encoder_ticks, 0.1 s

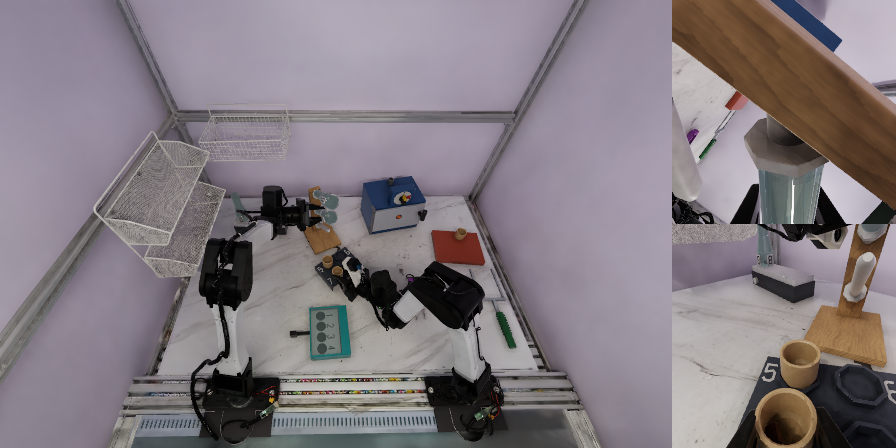R joints 41 119 37 71 -8 0, 335 33 55, 63 75 -21, 77 -64 -1, 36. L joints -7 121 86 7 63 -100, 501 85 177, 27 -94 -20, 60 0 80, 28. Camera -120 54 882, 63 -1 -78, -1 -100 1
2518,3403,2465,2851,1955,2044,36,1964,3429,3031,2126,2768,914,28

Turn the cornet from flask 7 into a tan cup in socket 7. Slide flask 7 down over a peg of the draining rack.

2518,3403,2465,2850,1955,2044,26,1964,3430,3032,2122,2766,915,18
